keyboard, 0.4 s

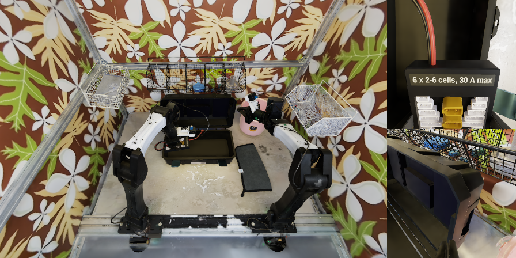R 242 614 618, -66 31 68, 72 1 69, 0. L -92 702 464, 26 97 0, 9 -2 -100, 67. Camera 874, -1 78 62, 100 2 0

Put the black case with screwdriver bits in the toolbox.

L> d44 f6 w16 e3 x40
